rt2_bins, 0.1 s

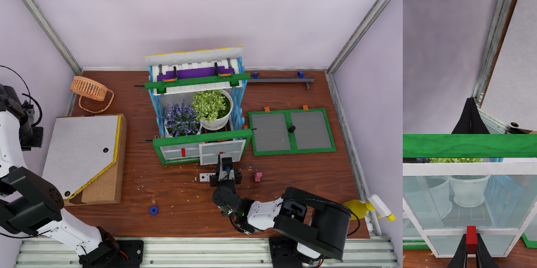R 283 -59 94, 98 8 -18, 8 -100 1, 12. L 303 565 170, -7 43 -90, 12 -89 -43, 0. Camera 9 11 875, 42 0 -91, -2 -100 -1

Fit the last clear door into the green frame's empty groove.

0 130 128 129 129 128 127 255 128 128 128 128 128 128 255
